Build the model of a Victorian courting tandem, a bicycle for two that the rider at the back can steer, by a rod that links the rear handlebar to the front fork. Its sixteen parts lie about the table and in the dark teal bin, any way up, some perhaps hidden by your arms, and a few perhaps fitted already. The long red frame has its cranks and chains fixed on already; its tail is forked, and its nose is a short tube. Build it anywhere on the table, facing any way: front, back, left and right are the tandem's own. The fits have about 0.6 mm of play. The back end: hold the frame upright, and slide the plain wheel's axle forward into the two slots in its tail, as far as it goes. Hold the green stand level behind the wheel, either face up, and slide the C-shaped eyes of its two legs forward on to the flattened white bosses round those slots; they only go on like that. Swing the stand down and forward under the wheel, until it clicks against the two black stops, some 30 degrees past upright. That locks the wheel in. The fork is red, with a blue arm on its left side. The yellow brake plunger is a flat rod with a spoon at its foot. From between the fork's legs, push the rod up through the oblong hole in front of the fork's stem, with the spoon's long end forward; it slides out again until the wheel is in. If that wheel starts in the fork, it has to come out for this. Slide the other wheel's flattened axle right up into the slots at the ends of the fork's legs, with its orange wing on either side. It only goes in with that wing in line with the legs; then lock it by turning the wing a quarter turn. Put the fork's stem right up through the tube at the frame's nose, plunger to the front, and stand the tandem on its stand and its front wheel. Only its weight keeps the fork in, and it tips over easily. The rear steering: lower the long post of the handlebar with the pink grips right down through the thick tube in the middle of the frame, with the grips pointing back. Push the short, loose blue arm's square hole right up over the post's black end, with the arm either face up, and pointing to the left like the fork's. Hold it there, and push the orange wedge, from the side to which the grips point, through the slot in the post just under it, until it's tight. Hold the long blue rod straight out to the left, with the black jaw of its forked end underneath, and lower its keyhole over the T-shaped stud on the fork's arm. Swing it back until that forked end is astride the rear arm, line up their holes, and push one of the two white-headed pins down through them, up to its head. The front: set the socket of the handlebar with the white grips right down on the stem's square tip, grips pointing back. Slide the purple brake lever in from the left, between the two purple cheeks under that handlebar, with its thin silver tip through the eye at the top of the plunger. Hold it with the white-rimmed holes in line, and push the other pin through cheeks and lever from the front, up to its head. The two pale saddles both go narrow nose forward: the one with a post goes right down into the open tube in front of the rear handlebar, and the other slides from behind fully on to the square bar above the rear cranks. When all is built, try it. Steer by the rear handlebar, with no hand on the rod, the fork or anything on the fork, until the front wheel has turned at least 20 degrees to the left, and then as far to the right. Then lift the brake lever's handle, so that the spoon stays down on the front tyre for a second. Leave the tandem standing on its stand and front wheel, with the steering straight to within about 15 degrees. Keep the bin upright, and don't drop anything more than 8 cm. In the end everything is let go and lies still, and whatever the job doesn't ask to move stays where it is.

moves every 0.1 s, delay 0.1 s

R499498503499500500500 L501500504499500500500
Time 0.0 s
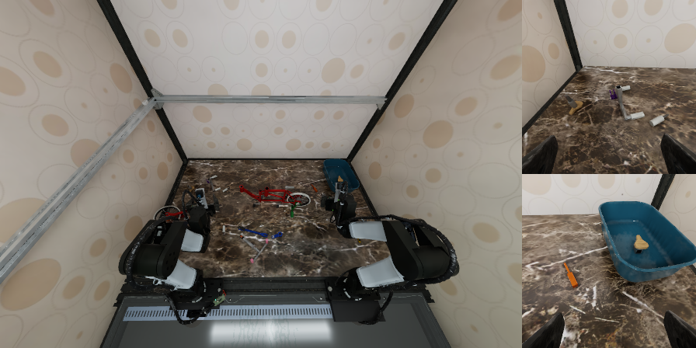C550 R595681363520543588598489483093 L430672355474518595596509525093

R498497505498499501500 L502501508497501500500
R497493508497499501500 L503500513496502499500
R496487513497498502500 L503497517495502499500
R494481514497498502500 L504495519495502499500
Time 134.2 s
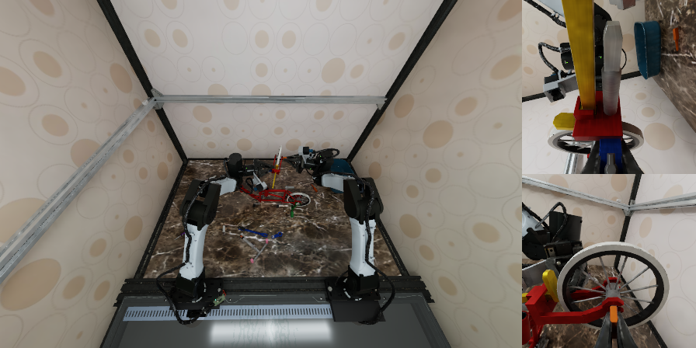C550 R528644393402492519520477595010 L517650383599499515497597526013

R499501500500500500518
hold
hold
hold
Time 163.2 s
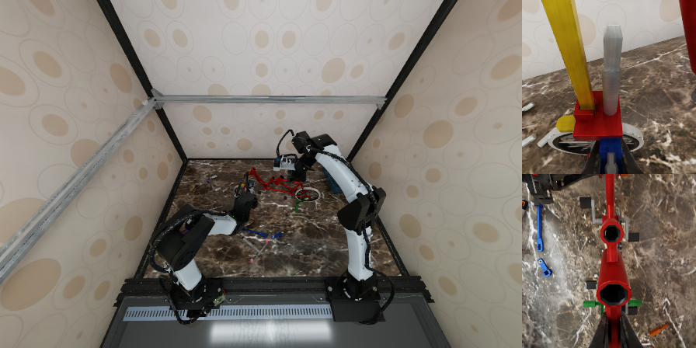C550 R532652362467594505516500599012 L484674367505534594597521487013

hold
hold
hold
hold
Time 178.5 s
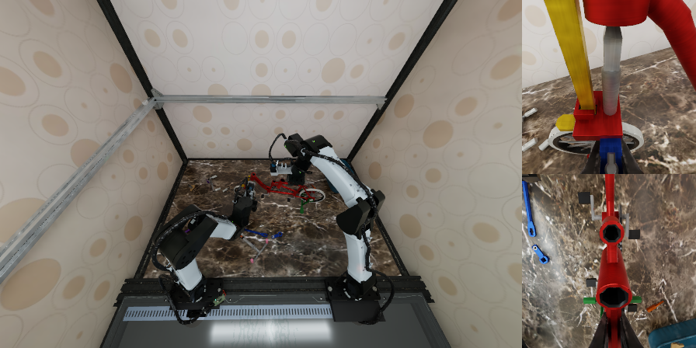C550 R533651357485598510517493598012 L485673365507525596597522487013

hold
hold
R501497500
R501496500
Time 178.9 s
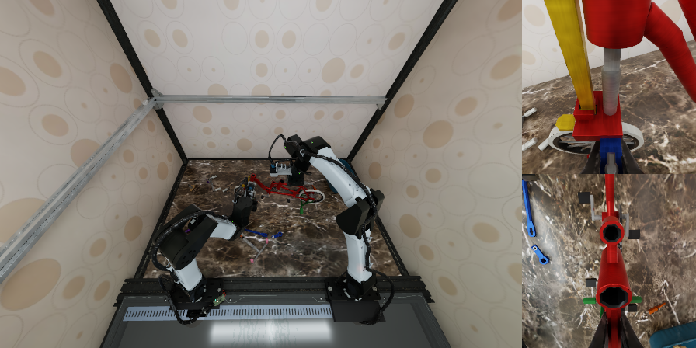C550 R533652357485598509517494598012 L485673365507526596597522487013

R502496500
R501496500
R501496499
R501496499
R501496500
R501496500
R501497499
R500499500
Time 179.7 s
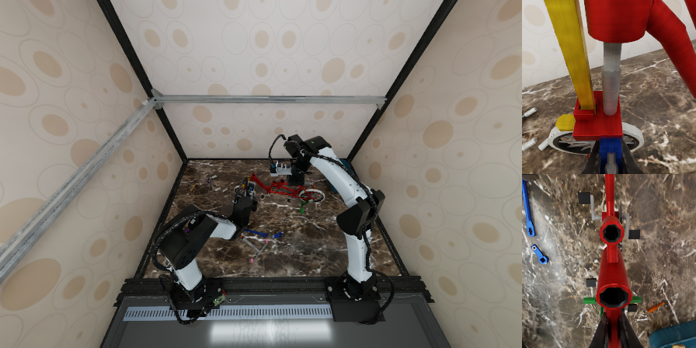C550 R533652357485598510517493598012 L485673365507526596597522487013

R500500500
R499502500
R498504500
R498504500
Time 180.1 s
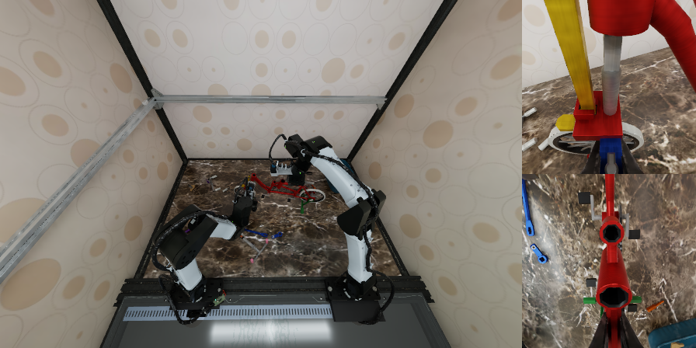C550 R533651357485598511517492598012 L485673365507526596597522487013

R498504500
R498503500
R498503500
R498503500
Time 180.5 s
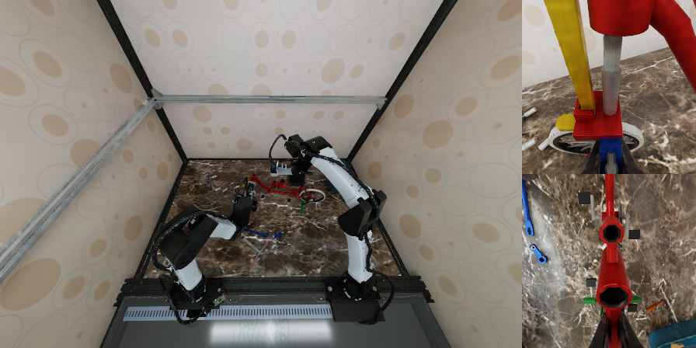C550 R533652357485598511517492598012 L485673365507526596597522487013

R498503500
R498503500
R498503500
R498503500
R498503500
R499503500
R499503500
R499502500
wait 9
R499503500
R499505500
R499507501
R498509501
R498511501
R499511501
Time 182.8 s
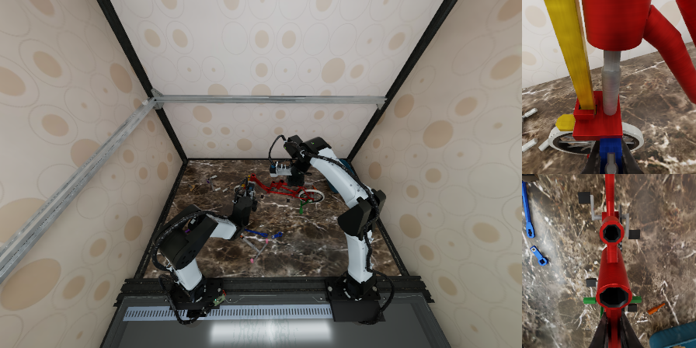C550 R532653357484598510517493598012 L485673365507525596597522487013

R500507501
R501503501
R501501500
hold
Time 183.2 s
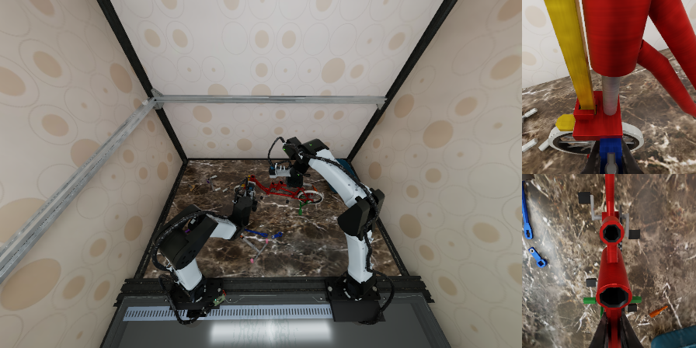C550 R532655357484598510518493598012 L485673365507525596597522487013

hold
R502500501
R502498501
R502497500
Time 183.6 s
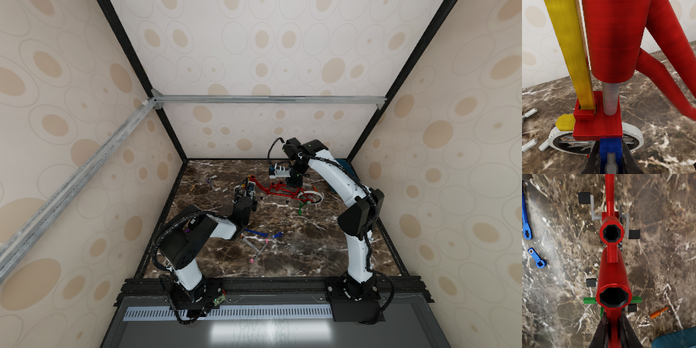C550 R532656358484598509517493598012 L485673365507525596597522487013

R502498500
R502498500
R502497500
R502497500
R502497500
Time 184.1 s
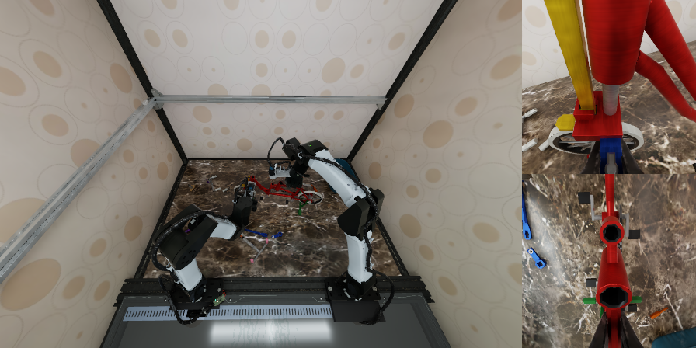C550 R532656358484598510517493598012 L485673365507525596597522487013

R502497500
R502497500
R501497500
R501497499
R501497499
R501497499
R501498499
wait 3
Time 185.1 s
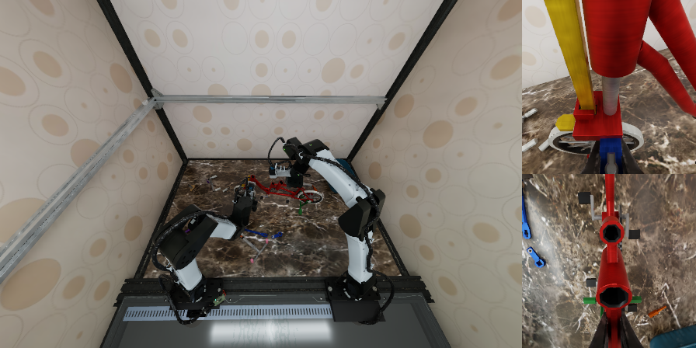C550 R532655358484598511517492598012 L485673365507525596597522487013

hold
R499502500
R499503500
R499503500
R499503500
R500503500
R500503501
R500503501
R500502500
R499502500
R499502500
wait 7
R500503501
R499505501
R499505501
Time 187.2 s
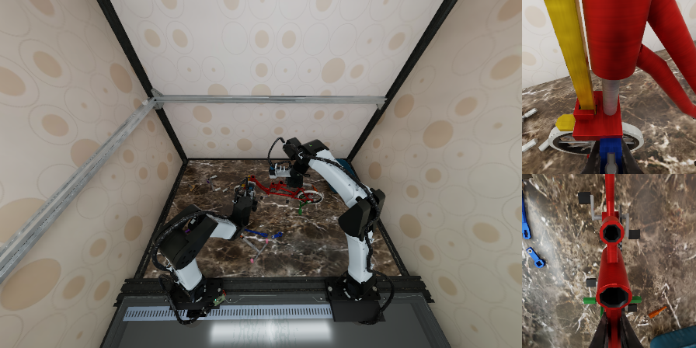C550 R532656358484598510517492598012 L485673365507525596597522487013

R499503501
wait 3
R500503501
R499505501
R499507501
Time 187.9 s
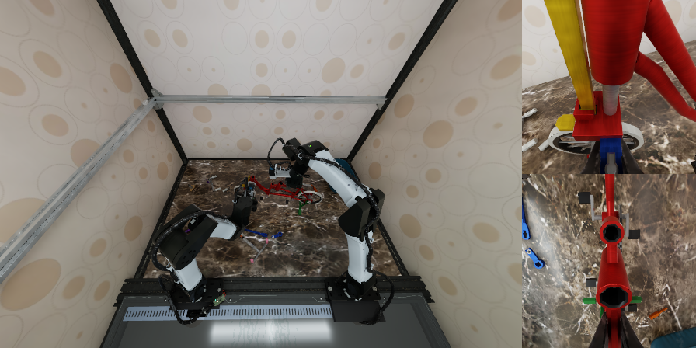C550 R532657358484598510517493598012 L485673365507525596597522487013

R499508502
R498507501
R498507501
R498507501
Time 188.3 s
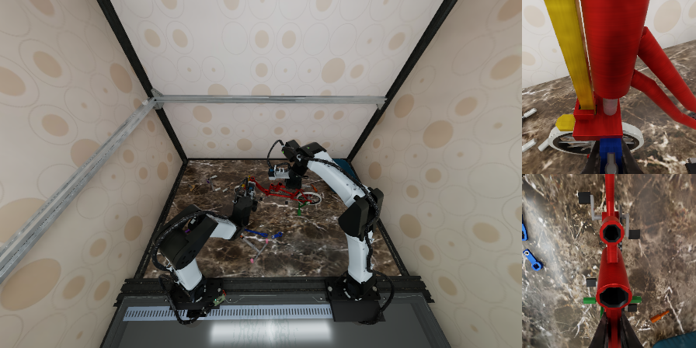C550 R531660358484598510517493598012 L485673365508526596597522486013

R498506501
R498505501
R498505501
R498506501
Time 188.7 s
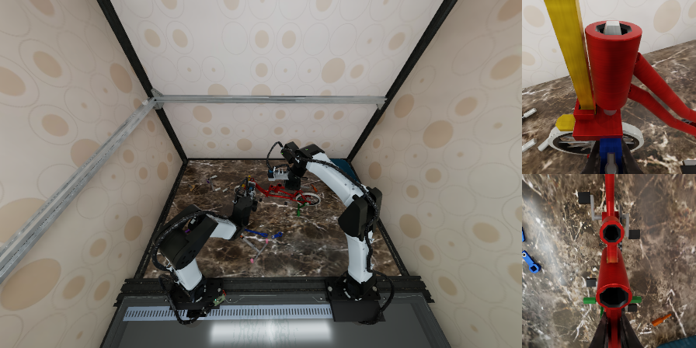C550 R531662358484598509517493598012 L485673365508526596597522486013

R498506501
R498505501
R498505501
R498505501
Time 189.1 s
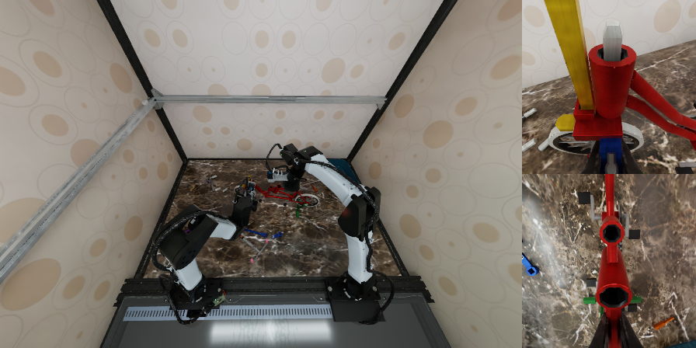C550 R530664359484598509517493598012 L485673365507526596597522487013

R498505502
R499503501
hold
hold
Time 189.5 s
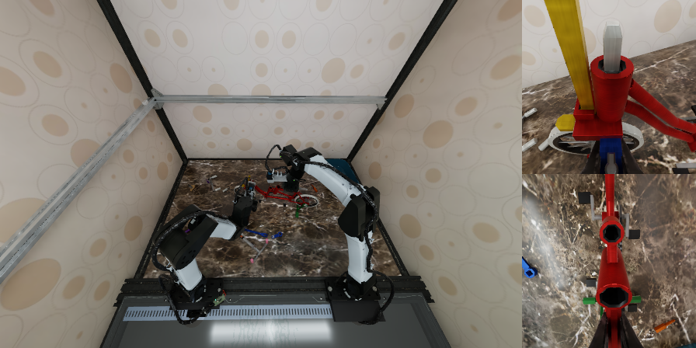C550 R530665359484598509517493598012 L485673365507526596597522487013

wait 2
R500501502 L501500501
R500502503499500500490 L500500502499500500490
R500502504 L501501503498500500490
R500503505497500500490 L501501504497500500490
R499503506496499500490 L502502504496500501490
R500504507496499501490 L502502505495500501490
R500505506495499501490 L501502505495501501490
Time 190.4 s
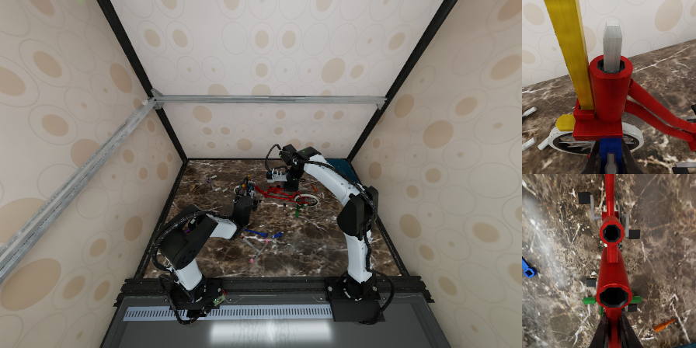C550 R530666360485599508517494598012 L485674365506527596597522487013

R500506506495500502490 L502502505495501501490
R499505506494500502490 L501502505495501501490
R500506506494500502490 L502502505495501501490
R500505504495500502490 L502501504496502501490
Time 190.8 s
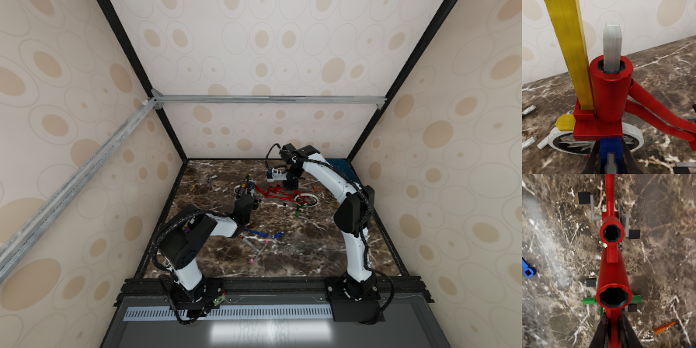C550 R530666361484599505517497598012 L485674366505530595597523487013

R500504503496500501490 L502501503496502501490
R500504502497500501490 L502501502497502500490
R500504502497500501490 L501500502497502500490
R499503502497500501490 L501499501
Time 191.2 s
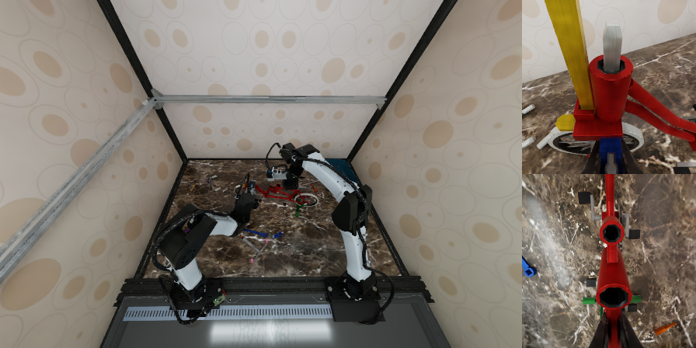C550 R530666361484599505517498598012 L485674367506531595596523487013

R500503502497500501490
R499503501
R500503500
R500502499
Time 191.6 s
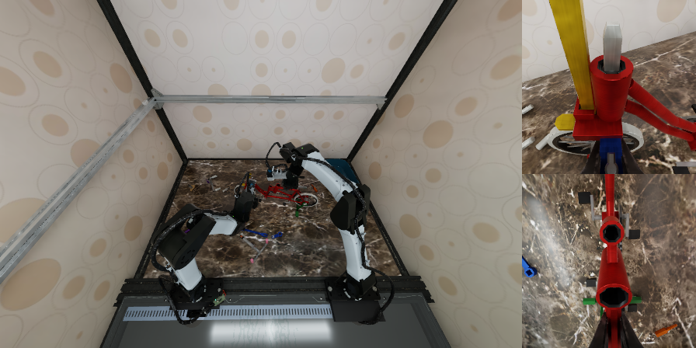C550 R530667362484599503517500598012 L485675367507533594596522485013

hold
hold
hold
hold
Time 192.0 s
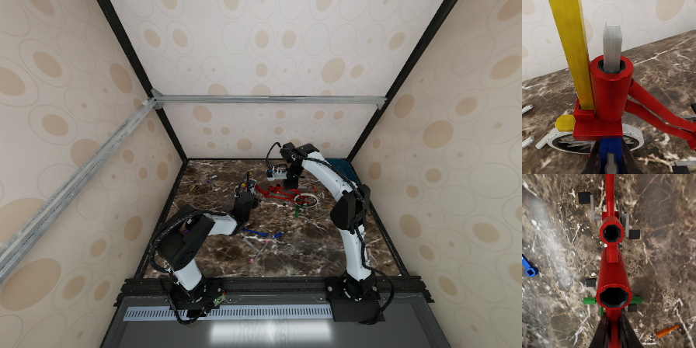C550 R530667362483599502517501598012 L485675367507534594596522485013

L501499501501500500514
hold
hold
L500503499500500501491
L500504499499500501491
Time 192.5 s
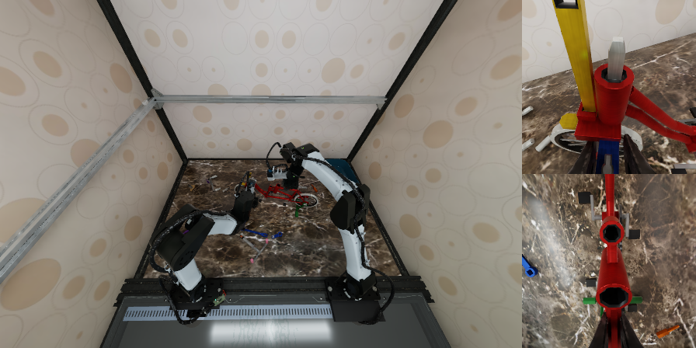C550 R530667362483599502518501598012 L485673367507533594596522485024

L500504499499500501495
L500504499
L500504499
L500504499
L499504499
L499504499
L499504499499500501506
L499504499499500501506
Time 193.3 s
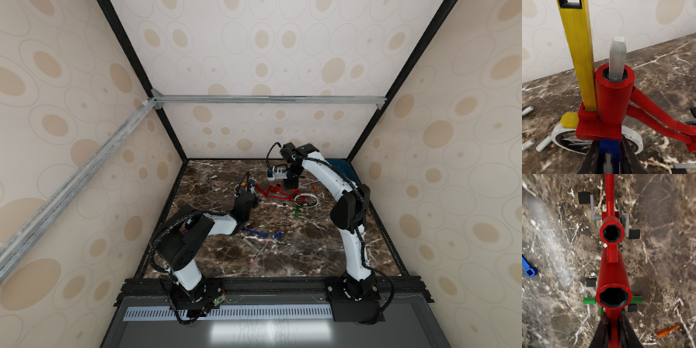C550 R530667362483599502518501598012 L485673367507533594596522485018

L499504499
L499504499
L499504499
L499504499
L499503496
L499501492
L498500489
L497498485
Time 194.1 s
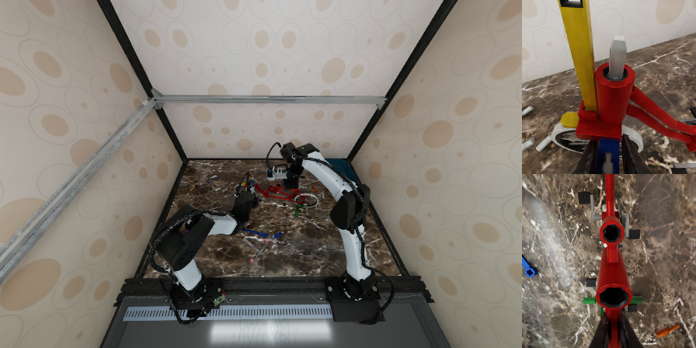C550 R530667362483599502518501598012 L485674367507533594596522485022

L497494482
L497493481
L496496482
L496501487
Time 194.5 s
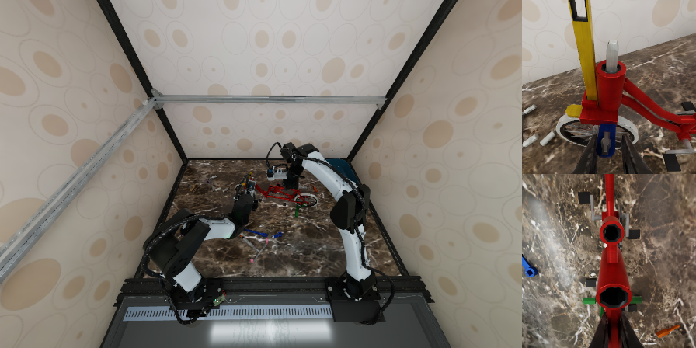C550 R530667362483599502518501598012 L486671363508531595596522484022

L495503488498498501500
L495503488497498501500
L496502486
L496500486
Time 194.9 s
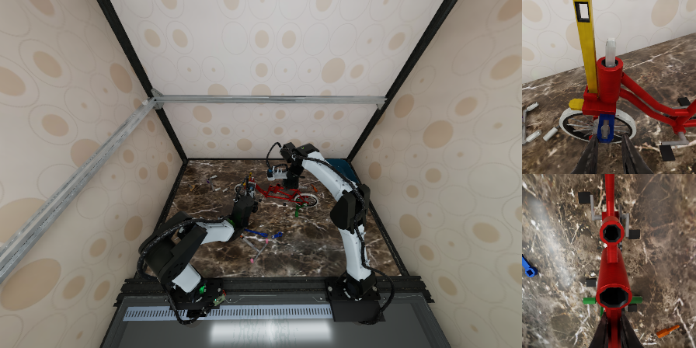C550 R530667362483599502518501598012 L485671360508531595596522485022

L495501486
L495504489
L495505492
L496506494
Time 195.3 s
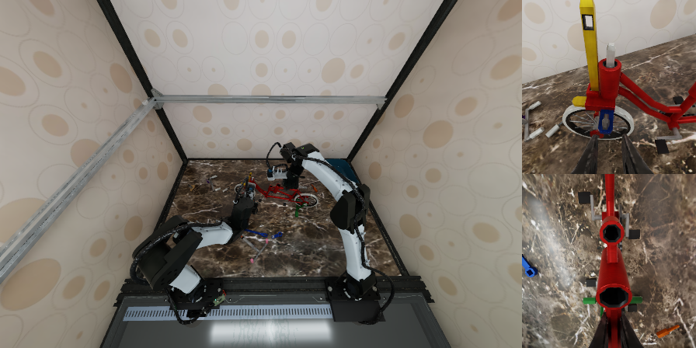C550 R530667362483599502518501598012 L485669358508531595596522485022

L496506494
L496506494
L497504495
L498502497
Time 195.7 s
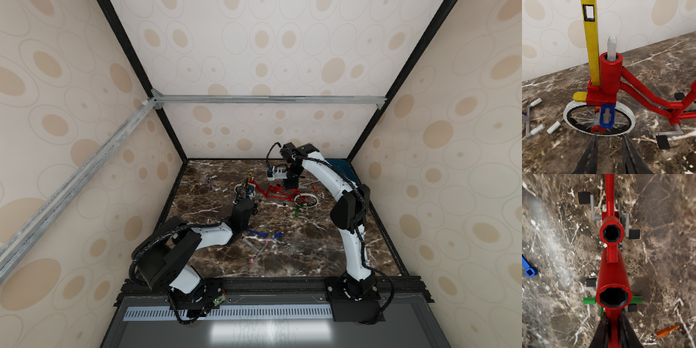C550 R530667362483599502518501598012 L484670357507533594596522486022

hold
hold
hold
hold
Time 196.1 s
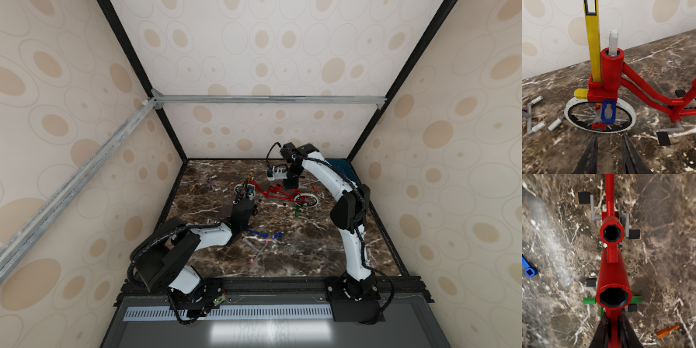C550 R530667362483599502518501598012 L484671357506534594596523486022

hold
hold
hold
R501501500
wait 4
R501501500500500500524
R501501500500500500524
R500500500500500501519
R499497500
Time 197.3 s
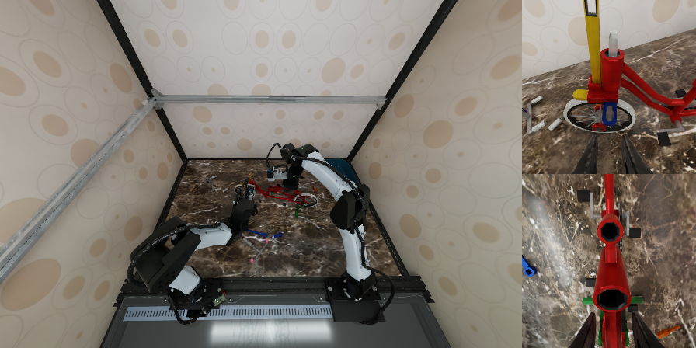C550 R531668362484599502517501598034 L484671357506534594596523486022

R499497500
R499497499
R500493499
R501489498
R501485498
R501481499
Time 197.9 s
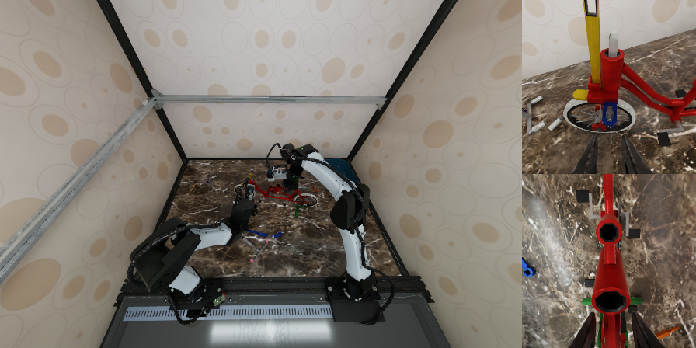C550 R531668362484599502517501598034 L484671357506534594596523486022

R500478503502500502500
R500479505503500502500
R499482507503500502500
R500487507502500502500
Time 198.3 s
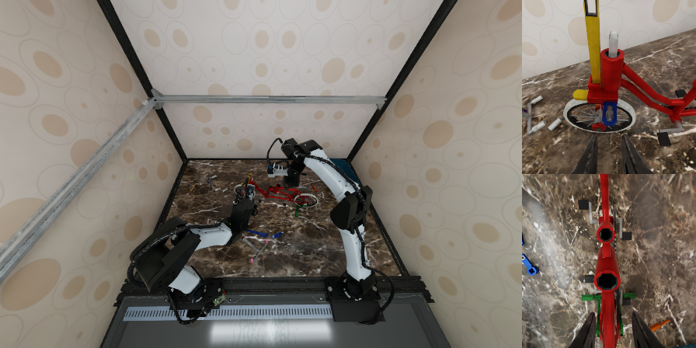C550 R530661363482598506517497599034 L484671357506534594596523486022

R499490508502500502500
R499495509501500501500
R499502507
R499508504
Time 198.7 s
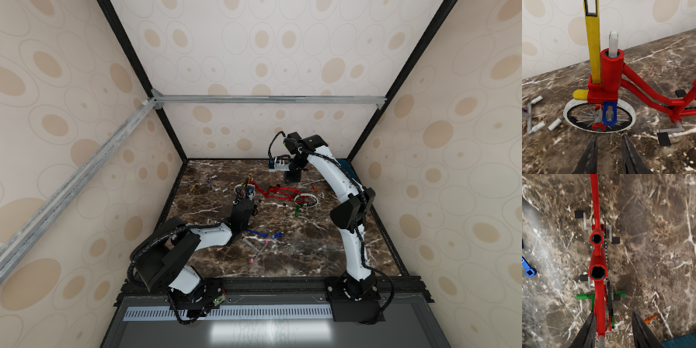C550 R529653366478597513517491598034 L484671357506534594596523486022

R500512501496501499500
R500512501496501499500
R500512502496501499500
R500512502496501499500
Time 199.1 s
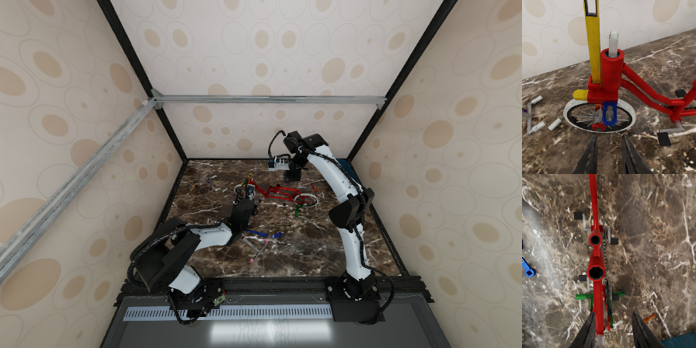C550 R530653366478597512517491598034 L484671357506534594596523486022

R500510502497501499500
R500505501
hold
R499497500
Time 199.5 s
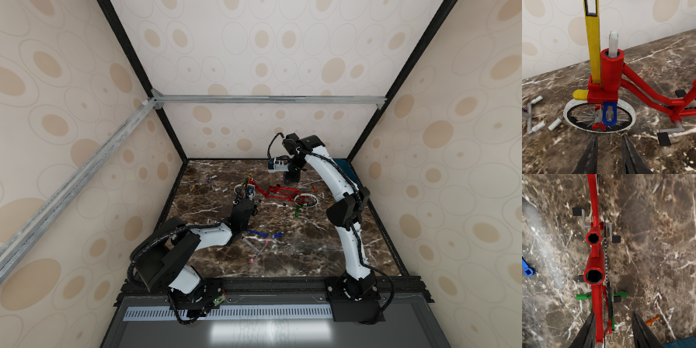C550 R530657366480598509517494598034 L484671357506534594596523486022

hold
hold
hold
L501493494
L501486487
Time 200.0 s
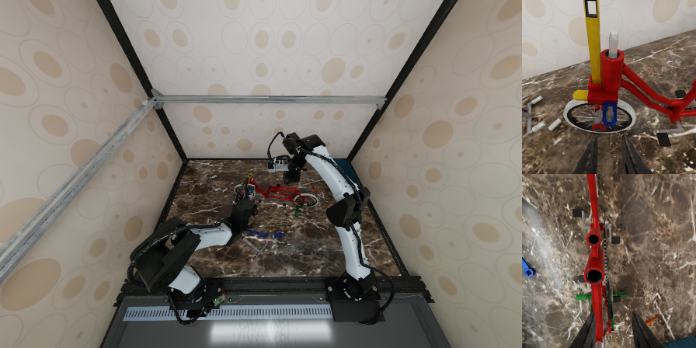C550 R530656366480597510517494598034 L484670356506533594596522486022

L497479481
L490479477497499501500
L478496494494497502517
L470514510491497502517
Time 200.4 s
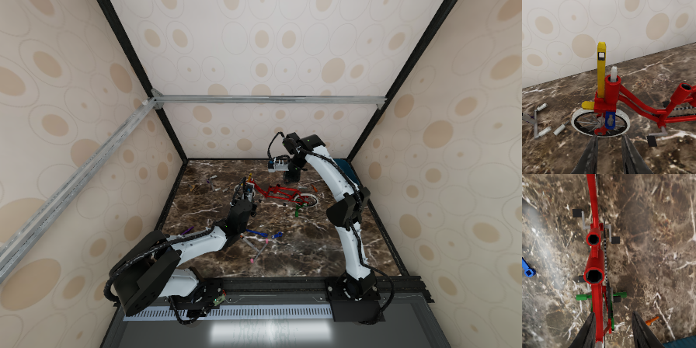C550 R530656366480597510517494598034 L485659352509528596597519485026

L467528522489497503510
L469532526489499502500
L476532526490502500500
L478528528492504499500
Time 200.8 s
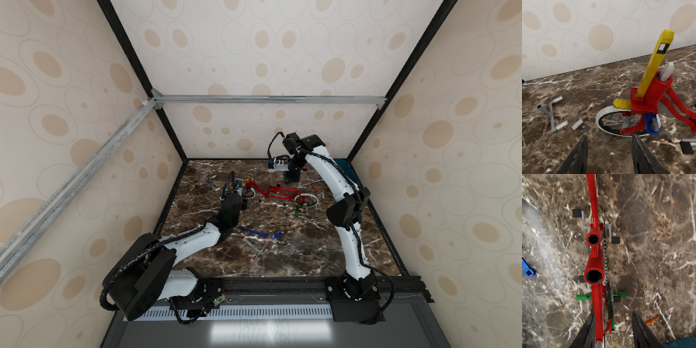C550 R530656366480597510517494598034 L472663358502534594598518492039

L488517522495504498500
L488510523498505497500
L485506526500504496500
L477508530500503496500
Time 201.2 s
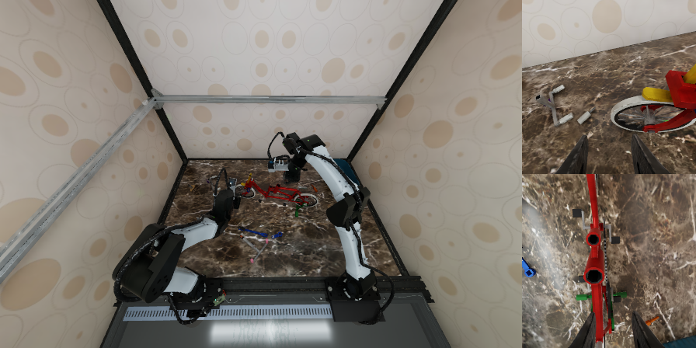C550 R530656366480597510517494598034 L463671364502541591598516491039

L483506524501503497500
L484505522501504497500
L481505522502505497500
L472508525502504496500
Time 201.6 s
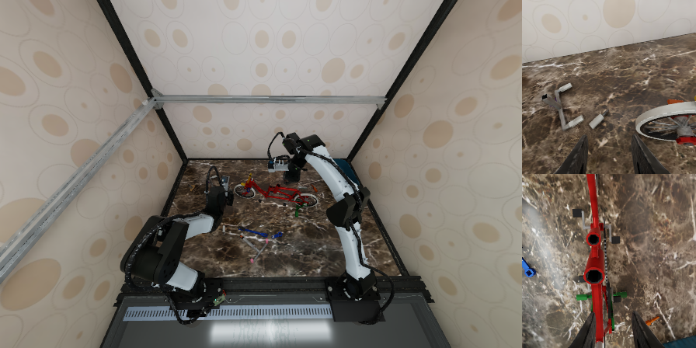C550 R530656366480597509517494598034 L454675369502542591599513492039

L479505520502503497500
L481504518502504497500
L478503517503505497500
L469507519503504496500
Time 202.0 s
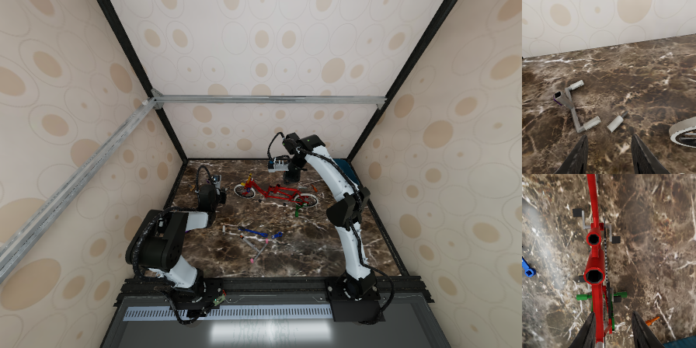C550 R530656366480597509517494598034 L445678373502543590599510493039

L476506515502503497500
L479506513503504497500
L476504512504505498500
L467507512504504497500
